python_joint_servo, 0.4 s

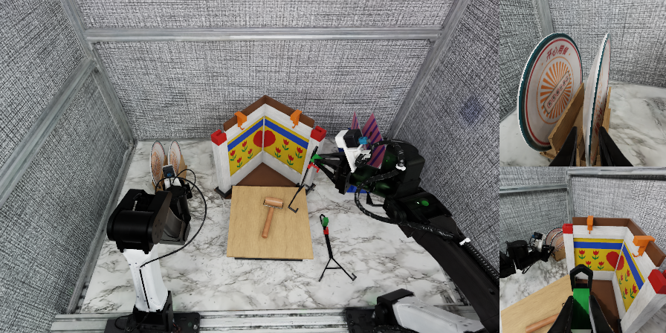R joints 16 60 56 -9 -34 -7, 307 -122 355, 63 76 -18, 77 -64 0, 16. L joints -5 113 32 72 -25 -3, 450 333 109, 94 33 -13, 33 -94 0, 22. Camera -151 66 873, 65 -1 -76, -2 -100 0
right.servo_j([0.280, 1.048, 0.981, -0.160, -0.591, -0.124])
right.gripper.move(0.016)
left.servo_j([-0.092, 1.968, 0.555, 1.262, -0.432, -0.058])
left.gripper.move(0.022)

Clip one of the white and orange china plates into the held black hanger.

right.gripper.move(0.000)
left.servo_j([-0.092, 1.969, 0.558, 1.260, -0.431, -0.058])
left.gripper.move(0.012)
